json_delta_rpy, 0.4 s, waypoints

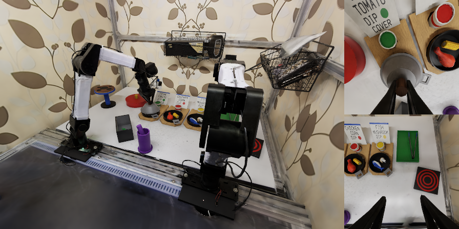R 251 -297 201, 56 0 -83, 0 -100 0, 68. L 386 129 96, 22 -11 -97, -42 -91 1, 21. Camera -390 -300 533, 80 29 -52, 34 -94 0

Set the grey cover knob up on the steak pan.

{"right": {"position": {"x": -0.1, "y": 0.0, "z": -0.1}, "rotation": {"roll": 0.0, "pitch": 0.1, "yaw": 0.0}, "grip": 0.74}, "left": {"position": {"x": -0.3, "y": -0.8, "z": -6.3}, "rotation": {"roll": 0.1, "pitch": -0.4, "yaw": 0.1}, "grip": 0.11}}
